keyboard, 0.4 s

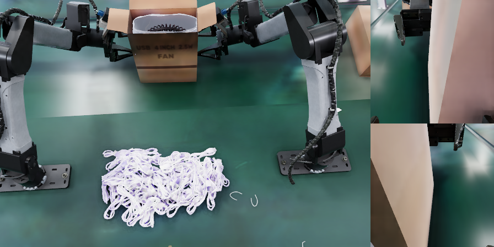R 33 739 645, -98 19 -11, -10 8 99, 86. L -176 719 633, 99 15 -4, -2 -7 -100, 85. Camera 809, -1 90 43, 100 2 0

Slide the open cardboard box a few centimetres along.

R> d1 f5 w4 i2 q1 x1 L> d1 f5 w3 i2
